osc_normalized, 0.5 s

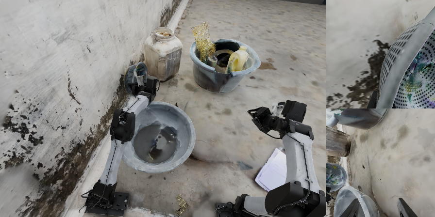R 376 -353 291, 75 26 -61, -35 -62 -70, 51. L 622 315 205, 51 85 -13, 78 -52 -36, 11. Camera -130 57 895, 64 3 -77, 9 -100 3

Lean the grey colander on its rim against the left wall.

[0.000, 0.000, 0.000, 0.000, 0.000, 0.000, -0.11, 0.007, 0.045, -0.012, -0.055, 0.011, -0.005, 1.00]
